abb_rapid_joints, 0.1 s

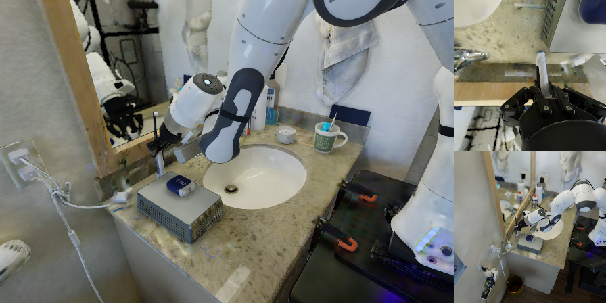R joints 36 45 -24 -112 -14 195 36, 726 196 111, 67 6 -74, -7 100 2, 30. Camera 116 584 516, 54 -67 -51, -78 -63 -1
MoveAbsJ [36.1,45.0,-24.3,-112.4,-14.1,195.4,35.6], vmax, fine, tool0;
g_MoveTo 29.6;

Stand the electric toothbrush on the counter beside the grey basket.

g_MoveTo 4.6;
